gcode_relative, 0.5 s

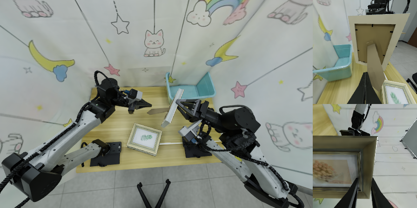R 162 -108 378, 50 87 0, 0 0 100, 26. L 193 4 284, -20 -97 -13, -98 19 2, 0. Camera 46 -1 722, 33 -6 -94, -7 -100 4

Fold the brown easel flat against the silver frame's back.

T1 G91 G1 X-0.5 Y0.3 Z-0.1 A0.4 B-0.5 C0.3 S0.0
T2 G91 G1 X-26.8 Y-14.9 Z-25.0 A0.0 B0.2 C-0.3 S0.6
